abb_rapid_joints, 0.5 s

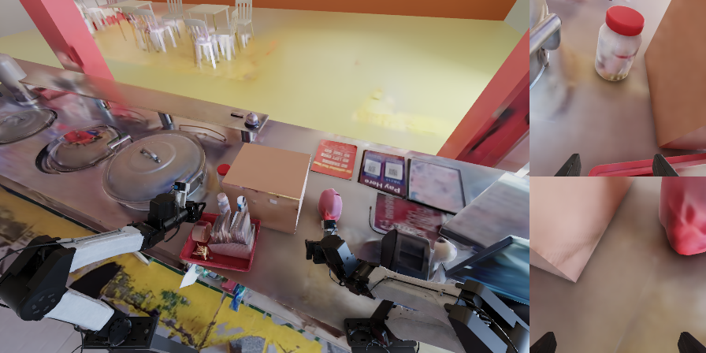R joints 41 66 18 7 22 29, 266 -251 72, 78 18 -60, 11 -98 -15, 89. L joints -26 89 43 18 -2 -16, 399 210 130, 80 -35 -48, -28 -94 22, 53. Camera -108 -70 836, 68 2 -74, 0 -100 -2
T_ROB_R: MoveAbsJ [41.3,66.2,18.4,7.1,22.3,28.7], vmax, fine, tool0;
T_ROB_R: g_MoveTo 89.2;
T_ROB_L: MoveAbsJ [-26.2,89.2,42.5,17.7,-2.1,-16.2], vmax, fine, tool0;
T_ROB_L: g_MoveTo 52.9;

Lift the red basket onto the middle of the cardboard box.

T_ROB_R: MoveAbsJ [67.6,84.0,46.2,-19.3,30.3,72.1], vmax, fine, tool0;
T_ROB_R: g_MoveTo 89.9;
T_ROB_L: MoveAbsJ [-21.5,67.3,26.3,4.7,8.9,-26.5], vmax, fine, tool0;
T_ROB_L: g_MoveTo 31.5;
